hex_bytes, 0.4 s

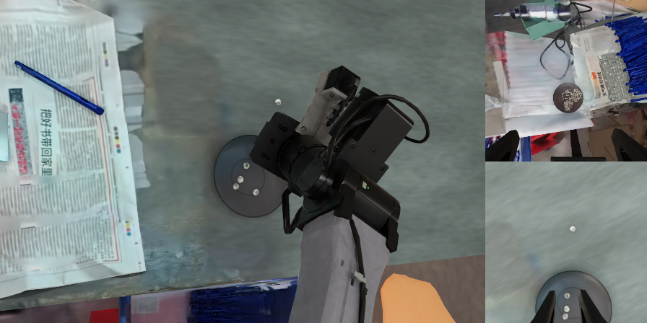R 329 634 134, 16 89 43, 92 3 -40, 26. L -443 406 -7, 5 90 44, 99 0 -11, 92. Camera 715, 39 91 14, 92 -40 0

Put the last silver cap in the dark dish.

94F80899F7C48B686FB80800800800800800800000
